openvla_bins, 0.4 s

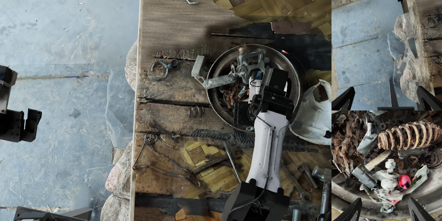R 247 19 1013, 4 11 99, 100 6 -4, 68. L -331 2 777, 8 -26 96, 98 21 -3, 95. Camera 1068, 0 -21 -98

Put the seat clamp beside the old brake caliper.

129 129 138 127 128 128 186 128 128 128 128 128 128 255
